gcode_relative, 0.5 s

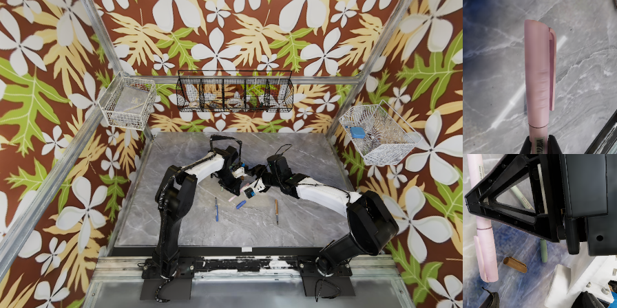R 336 -28 144, 45 64 -63, 49 41 77, 59. L 294 33 79, -24 -41 -88, -64 -62 46, 10. Camera -119 67 884, 63 -1 -78, -1 -100 0

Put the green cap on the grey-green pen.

T1 G91 G1 X47.3 Y14.7 Z-9.3 A4.0 B7.1 C-3.9 S58.3
T2 G91 G1 X23.7 Y56.9 Z-3.7 A6.6 B-4.4 C6.3 S0.0
